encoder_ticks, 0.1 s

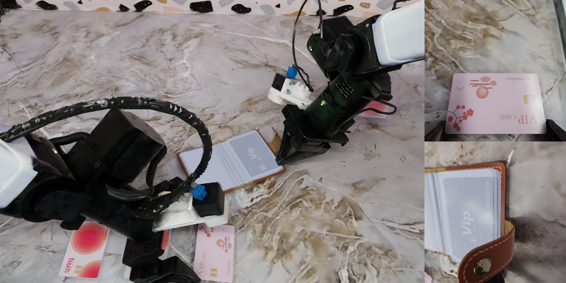R joints 22 109 64 -38 -29 -1, 293 -105 23, -6 49 -87, 39 -79 -47, 0. L joints -49 85 25 5 26 31, 132 30 15, 0 -67 -74, -100 0 1, 84. Camera -120 -14 517, 67 4 -74, 5 -100 -1
2297,3290,2772,1612,1720,2034,0,1488,3019,2327,2103,2343,2406,84

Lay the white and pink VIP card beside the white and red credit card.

2296,3284,2771,1616,1715,2032,0,1487,3019,2327,2103,2343,2406,79
